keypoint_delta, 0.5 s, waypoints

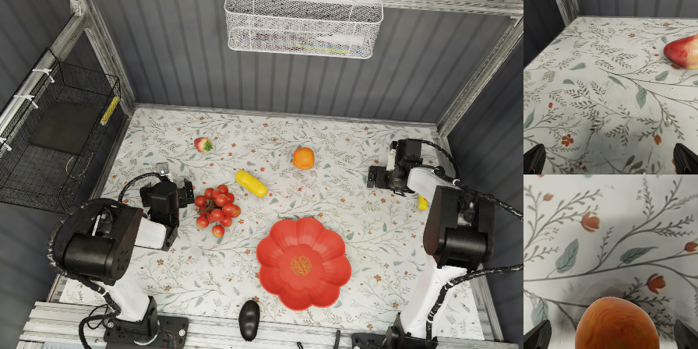R 407 885 539, 8 88 47, 99 -1 -15, 94. L -277 847 500, -24 42 87, 97 10 21, 96. Camera 905, 1 84 54, 100 -1 0

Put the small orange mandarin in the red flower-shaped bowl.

R500500500525500496475500504
